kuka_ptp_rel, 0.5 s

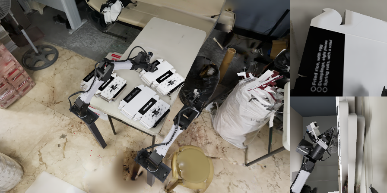R joints -4 157 102 42 -78 79, 569 -183 30, 26 96 -4, -3 -3 -100, 51. L joints -12 144 112 -7 8 -15, 642 145 43, 73 -30 -61, -15 -95 28, 92. Camera -232 -437 1178, 44 33 -83, 60 -80 -1

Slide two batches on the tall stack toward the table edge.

R: PTP_REL {A1 -0.01, A2 -0.10, A3 -0.22, A4 0.10, A5 0.01, A6 -0.02}
L: PTP_REL {A1 -1.31, A2 0.42, A3 0.79, A4 -0.34, A5 -3.37, A6 -0.98}
